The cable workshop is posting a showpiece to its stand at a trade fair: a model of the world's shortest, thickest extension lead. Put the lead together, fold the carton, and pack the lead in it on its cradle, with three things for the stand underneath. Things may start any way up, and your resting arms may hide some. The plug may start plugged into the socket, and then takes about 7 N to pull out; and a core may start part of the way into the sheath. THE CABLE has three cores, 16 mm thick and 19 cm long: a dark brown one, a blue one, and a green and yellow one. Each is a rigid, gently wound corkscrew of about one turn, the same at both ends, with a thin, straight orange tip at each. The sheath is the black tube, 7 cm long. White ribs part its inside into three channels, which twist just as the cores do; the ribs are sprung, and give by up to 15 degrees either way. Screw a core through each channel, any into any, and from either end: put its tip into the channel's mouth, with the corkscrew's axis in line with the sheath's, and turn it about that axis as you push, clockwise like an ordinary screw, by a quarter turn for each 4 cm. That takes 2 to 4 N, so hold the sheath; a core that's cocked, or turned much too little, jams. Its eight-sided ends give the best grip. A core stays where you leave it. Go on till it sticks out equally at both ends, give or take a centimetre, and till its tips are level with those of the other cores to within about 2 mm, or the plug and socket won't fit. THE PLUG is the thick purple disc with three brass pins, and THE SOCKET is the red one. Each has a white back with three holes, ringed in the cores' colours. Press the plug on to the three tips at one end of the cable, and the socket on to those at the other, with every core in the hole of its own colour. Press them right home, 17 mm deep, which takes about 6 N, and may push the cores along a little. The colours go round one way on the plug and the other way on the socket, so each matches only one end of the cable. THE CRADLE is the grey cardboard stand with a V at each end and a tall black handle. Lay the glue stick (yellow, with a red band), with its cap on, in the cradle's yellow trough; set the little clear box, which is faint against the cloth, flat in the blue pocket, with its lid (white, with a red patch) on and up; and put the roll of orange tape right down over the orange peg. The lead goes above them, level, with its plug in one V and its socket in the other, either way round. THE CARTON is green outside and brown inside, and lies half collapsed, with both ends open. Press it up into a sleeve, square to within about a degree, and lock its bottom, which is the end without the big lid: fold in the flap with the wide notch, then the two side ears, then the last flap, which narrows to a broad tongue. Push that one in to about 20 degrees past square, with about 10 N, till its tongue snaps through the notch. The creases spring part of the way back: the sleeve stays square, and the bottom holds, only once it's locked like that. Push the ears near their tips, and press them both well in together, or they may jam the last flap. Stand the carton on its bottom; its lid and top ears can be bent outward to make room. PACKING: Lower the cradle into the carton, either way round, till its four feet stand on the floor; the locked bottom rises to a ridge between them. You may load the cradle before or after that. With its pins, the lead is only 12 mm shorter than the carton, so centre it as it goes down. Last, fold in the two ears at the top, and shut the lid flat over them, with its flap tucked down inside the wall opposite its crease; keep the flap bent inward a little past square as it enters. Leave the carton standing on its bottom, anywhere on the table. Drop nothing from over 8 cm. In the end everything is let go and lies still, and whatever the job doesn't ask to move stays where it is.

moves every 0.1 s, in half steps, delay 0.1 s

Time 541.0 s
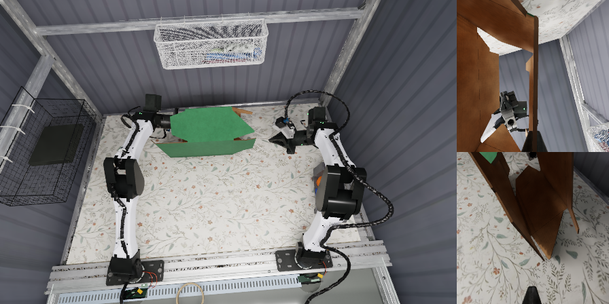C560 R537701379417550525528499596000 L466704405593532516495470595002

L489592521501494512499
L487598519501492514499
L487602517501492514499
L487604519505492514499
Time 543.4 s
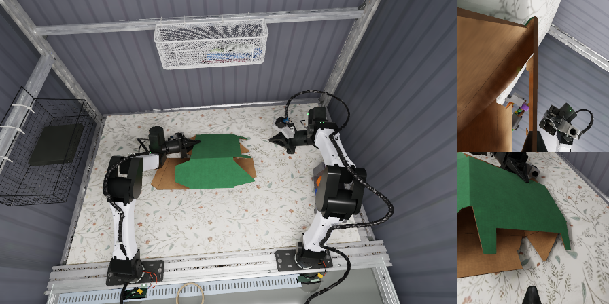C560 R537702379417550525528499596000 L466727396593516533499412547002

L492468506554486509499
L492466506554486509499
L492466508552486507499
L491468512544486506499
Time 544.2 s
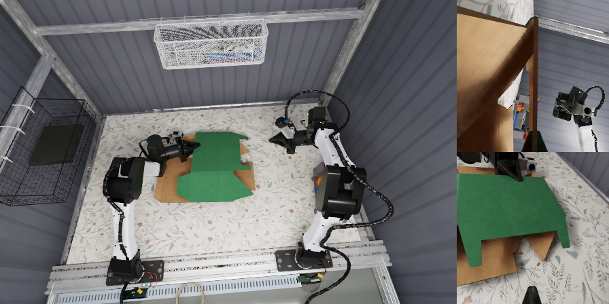C560 R537702379417550525528499596000 L466724391593507535500402518002

L491472520530484504499
L491474522524484503499
L491476522520484503499
L491478522518484503499
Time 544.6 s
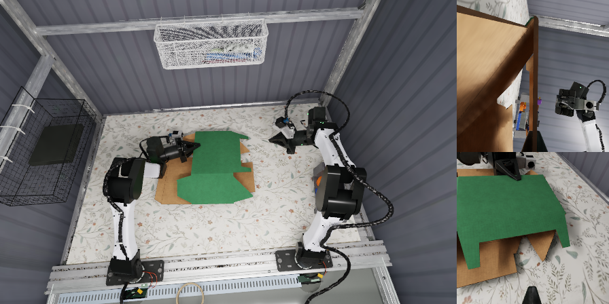C560 R537702379417550525528499596000 L466723391593505535501401514002

L491480522518484503499
L491480522518484503499
L491480522518484503499
L491480522516484503499
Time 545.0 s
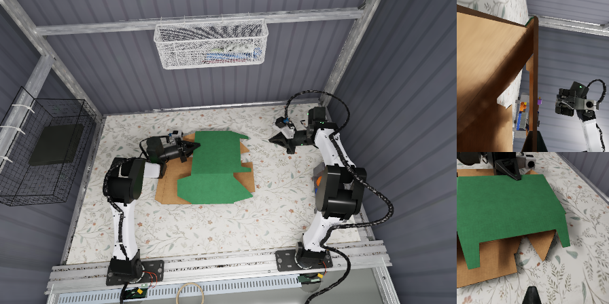C560 R537702379417550525528499596000 L466723391593505535501401513002

L491480522516484503499
L491480522516484503499
L491480522516484503499
L491480522516484503499
L491480522516484503499
L491482522514484503499
L491484522512484503499
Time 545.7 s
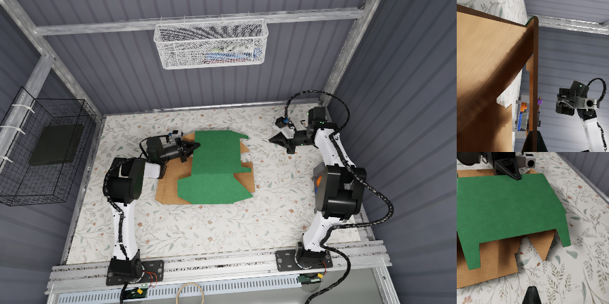C560 R537702379417550525528499596000 L466723391593504536501400509002

L491486520508486502499
L493488518506488502499
L493488516504490502499
L493490516502490500499
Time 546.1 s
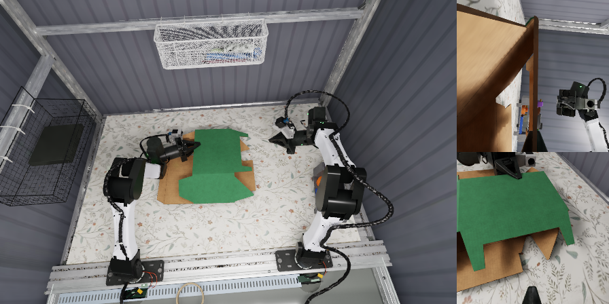C560 R537702379417550525528499596000 L467722391593504538501400507002

L493490516502490500499
L493490516502490500499
L493490516502490500499
L493492516502490500499
L493492514502490500499
L493492514500490500499
L493492514500490500499
L493492514500492500499
L493492514500492500499
L493492514500492500499
L495492514500492500499
L495492514500492500499
L493492514500492500499
L493492514500492500499
L495492514500492500499
L496500494504496500499
L499508474508500500499
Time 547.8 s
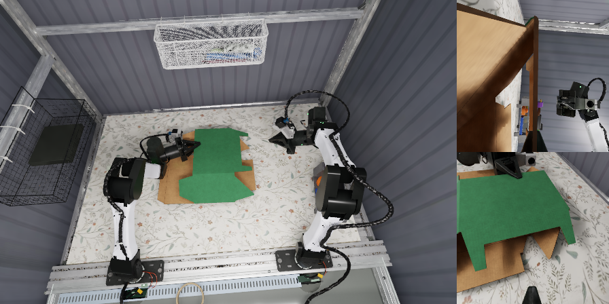C560 R537702379417550525528499596000 L467722391592503538501400506002

L500502470508500500499
L499496472
L501492476
L501490476
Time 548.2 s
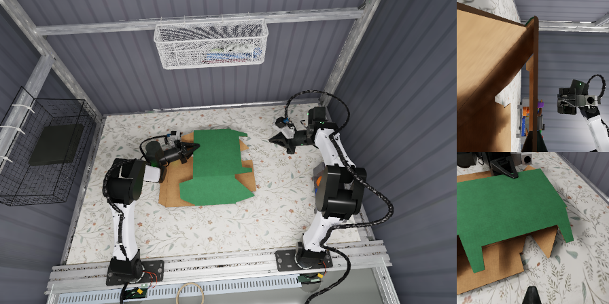C560 R537702379417550525528499596000 L466721388591502541501400501002

L503488474
L503488474
L503488472
L503490474
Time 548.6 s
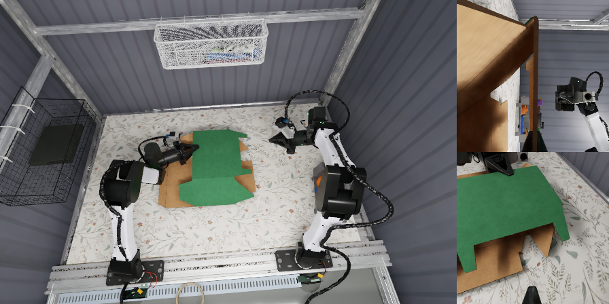C560 R537702379417550525528499596000 L466719385591501541501400500002

L503492472
L503494472494502500499
L503494472494502500499
L503496472494502500499
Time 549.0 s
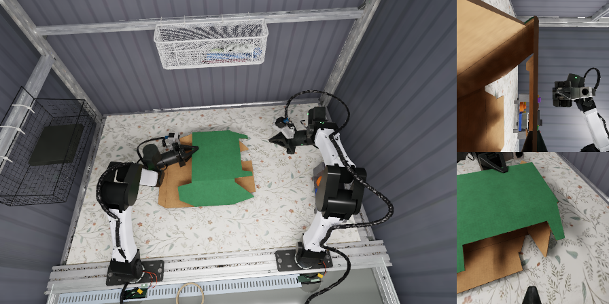C560 R537702379417550525528499596000 L466716382591501540501400499002

L503500474492502500499
L503504472492502500499
L503506472490502501499
L504508470488502501499
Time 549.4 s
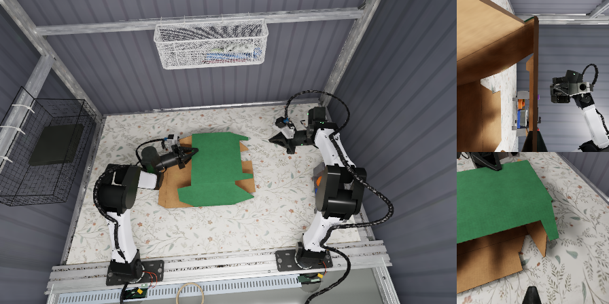C560 R537702379417550525528499596000 L466714378591501540501400499002

L504512470488502501499
L504516470486502501499
L502520470486502501499
L502524470486502501499
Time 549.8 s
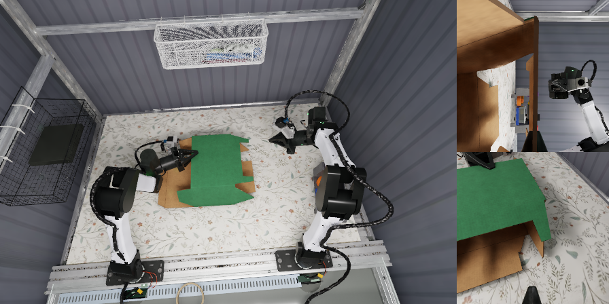C560 R537702379417550525528499596000 L466713374592501540501400499002

L502526470484502501499
L501528472484502501499
L501528476484502501499
L501530476484502503499
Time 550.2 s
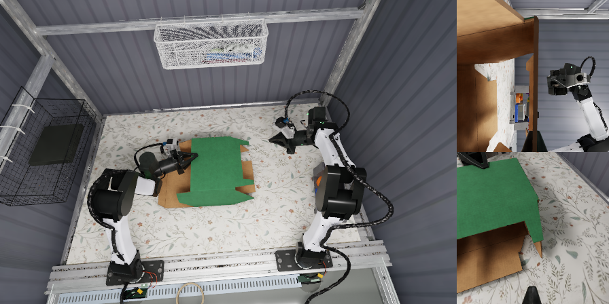C560 R537702379417550525528499596000 L466712371592500540501400499002

L501530476484502503499
L503530476484502503499
L503530484486502501499
L503528490486502501499
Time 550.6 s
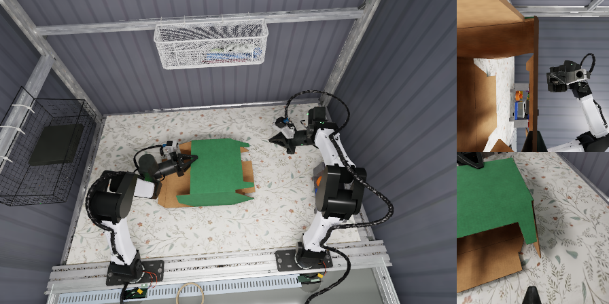C560 R537702379417550525528499596000 L466712368592501540501400499002

L502528492486502501499
L502528492486502501499
L502528492486502501499
L502528492486502501499
L502528492486502501499
L502528492486502501499
L502528494486502501499
L502528494486500501499
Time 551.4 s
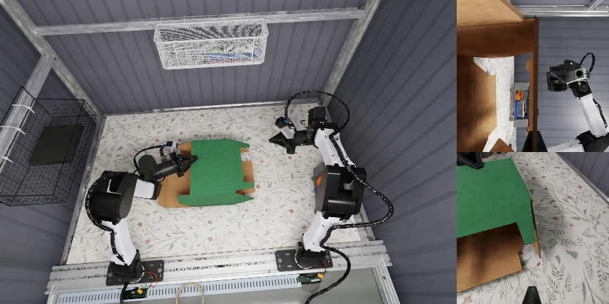C560 R537702379417550525528499596000 L466712368592500540501400499002

L502526496488500501499
L502526496488500501499
L502526496488502503499
L502526496488502503499
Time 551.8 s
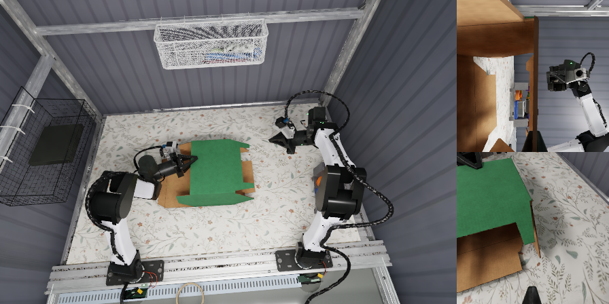C560 R537702379417550525528499596000 L466712368592500540501400499002

L502526496488502503499
L502526496488500503499
L502526496488500503499
L502526496488500501499
L502526496488502501499
L502534494484502503499
L502542494480502503499
L500544494478500503499
L500548492478500503499
L501546490478502503499
L501544486478502503499
L501544484478502503499
L501544482478500505499
L503544480478500505499
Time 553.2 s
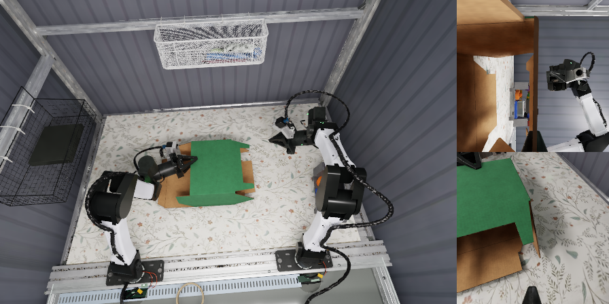C560 R537702379417550525528499596000 L466712367592500540501400499002

L503544480478502505499
L501544486478500503499
L501544490478500503499
L502538492482500503499
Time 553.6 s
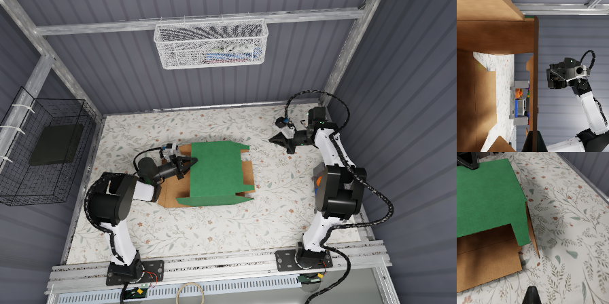C560 R537702379417550525528499596000 L466712365592500540501400499002

L502530496486500503499
L502530496486502503499
L502530496486502503499
L502530496486502503499
L502530496486500503499
L502530496486500503499
L502530496486500503499
L502530496486502503499
L502530496486502503499
L502530496486502503499
L502530496486500503499
L502530496486500503499
L502530496486500503499
L502530496486502503499
R480508501498492496500 L502528496486502503499
R462516502499484490500 L502528496486502503499
R436526505499474482500 L502528496486500503499
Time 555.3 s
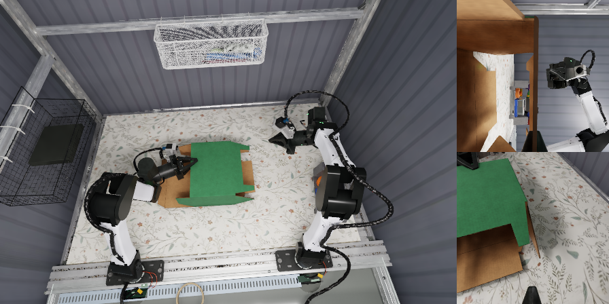C560 R536703379417551522526500597000 L466712365592500540501400499003

R424532504501468476500 L502528496486500503499
R444524503503476480500 L502528496486500503499
R448528501503476478500 L502528496486502501499
R446530503503474476500 L502528496486502501499
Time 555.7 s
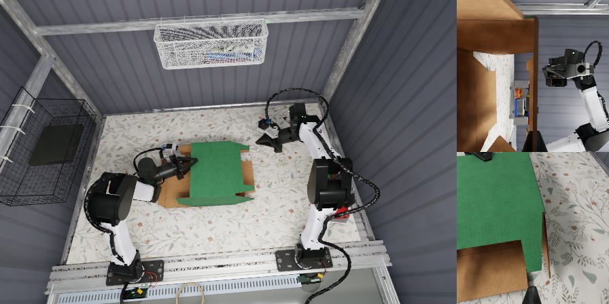C560 R523707379418557508509499600000 L466712365592500540501400499003

R456524506503478478500 L502528496488500501499
R450534501501478478500 L502528496488500501499
R450540495499478476500 L502528496486500501499
R466548498499484480500 L502528496486502501499
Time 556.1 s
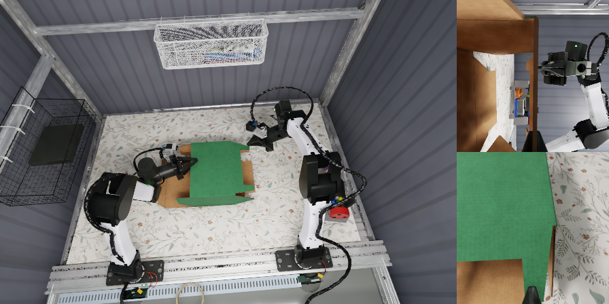C560 R515711380423564499497498600000 L466712365592500540501400499003

R480554497499490484500 L502528496488502501499
R490554495499494490500 L502528496488502501499
R488556495500496494500 L502528498486500501499
R478562495498498494500 L502528498486500501499
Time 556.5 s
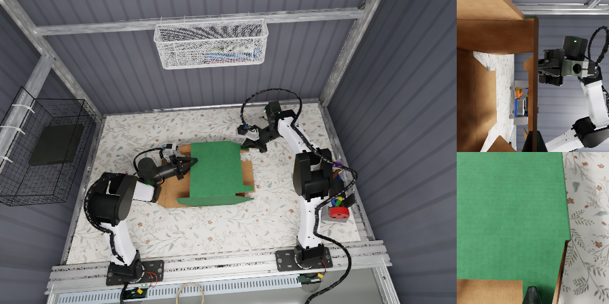C560 R511716380426567496493498600000 L466712365592500540501400499003

R466562494498496496500 L502528496486500501499
R454550496500496498500 L502526496488502501499
R448540493500496502500 L502528496486502501499
R442528493500496504500 L502528496486502501499
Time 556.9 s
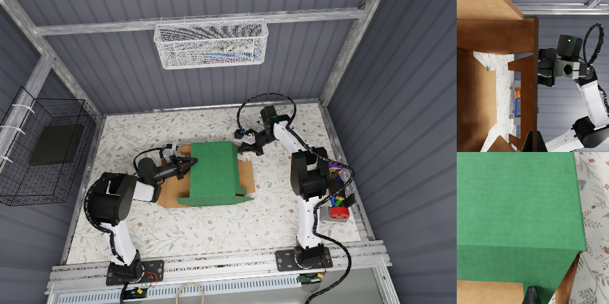C560 R507722379426567495491497600000 L466712365592500540501400499003

R436520493502496504500 L502528498486500501499
R444514495 L502526498488500501499
R458510496 L502528498488500501499
R482510499500500502500 L502528496486502501499
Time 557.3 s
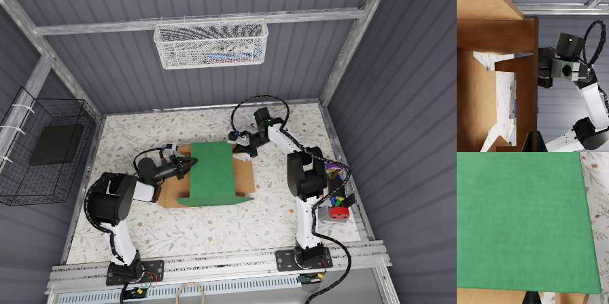C560 R502723379425566495491496599000 L466712365592500540501400499003

R498512502500500500500 L502528496486502501499
R508514502500500498500 L502528496486502501499
R520512505498502494500 L502528498488500501499
R544510506498502494500 L502528498488500501499
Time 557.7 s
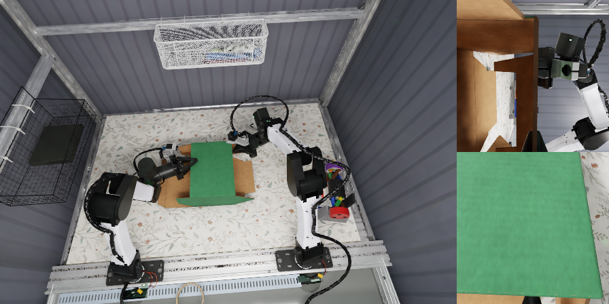C560 R502723379425566495491496600000 L466712365592500540501400499003

R560508505498502494500 L502526498488500501499
R564506507498504494500 L502526496486502501499
R562502507 L502528496486502501499
R548498503 L502528496486502501499
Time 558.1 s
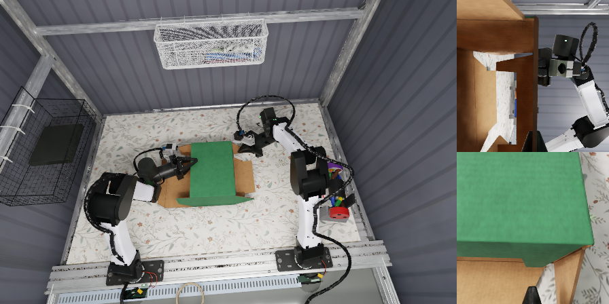C560 R510724380426567497493498600000 L466712365592500540501400499003

R540496500 L502528498486500501499
R534492502 L502526498488500501499
R530490504 L502526498488500501499
R522492505 L502528496486502501499
